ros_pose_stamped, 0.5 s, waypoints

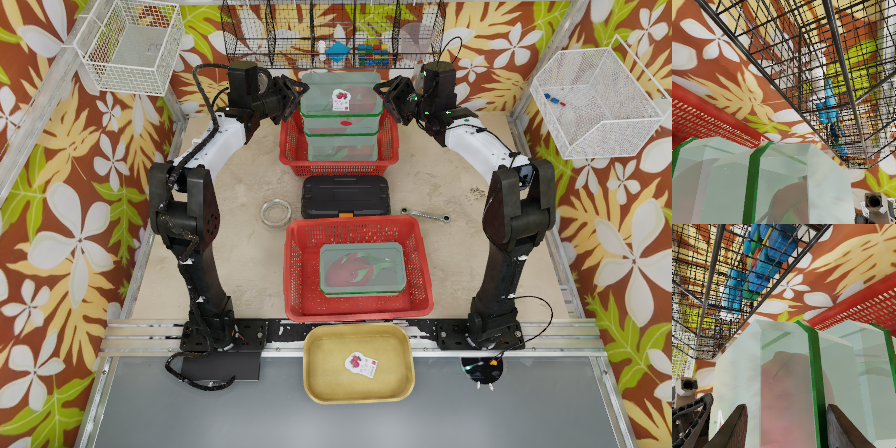R 542 -83 262, 71 62 -33, 0 -47 -88, 48. L 546 123 263, 69 -64 -34, -1 -47 88, 48. Camera -185 27 887, 49 1 -87, 0 -100 -1
right_pose: {position: {x: 0.5416, y: -0.0832, z: 0.2624}, orientation: {x: -0.791, y: 0.199, z: -0.328, w: 0.477}}
right_gripper: {position: 0.0484}
left_pose: {position: {x: 0.5462, y: 0.1229, z: 0.2626}, orientation: {x: 0.795, y: 0.189, z: 0.321, w: 0.478}}
left_gripper: {position: 0.0482}

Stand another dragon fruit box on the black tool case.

right_pose: {position: {x: 0.5271, y: -0.0845, z: 0.3116}, orientation: {x: -0.797, y: 0.195, z: -0.315, w: 0.478}}
right_gripper: {position: 0.0435}
left_pose: {position: {x: 0.5321, y: 0.1225, z: 0.3145}, orientation: {x: 0.798, y: 0.185, z: 0.310, w: 0.482}}
left_gripper: {position: 0.0427}
